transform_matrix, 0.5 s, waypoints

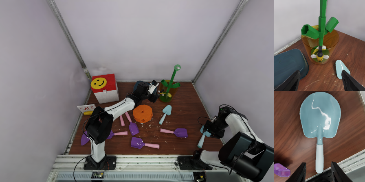R 163 -430 76, -8 2 -100, -66 -75 4, 42. L 433 -78 203, 55 -73 -41, -79 -61 4, 79. Camera -49 63 800, 64 1 -77, 0 -100 -1
right matrix: 0.746 -0.661 -0.078 0.163 -0.662 -0.749 0.016 -0.430 -0.069 0.040 -0.997 0.076; gripper: 0.042
left matrix: 0.280 -0.790 0.546 0.433 -0.300 -0.612 -0.732 -0.078 0.912 0.041 -0.408 0.203; gripper: 0.079

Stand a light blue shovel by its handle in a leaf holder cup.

right matrix: 0.745 -0.661 -0.090 0.151 -0.662 -0.749 0.026 -0.426 -0.085 0.041 -0.996 0.015; gripper: 0.043
left matrix: 0.281 -0.790 0.545 0.433 -0.301 -0.612 -0.732 -0.078 0.911 0.042 -0.410 0.203; gripper: 0.080
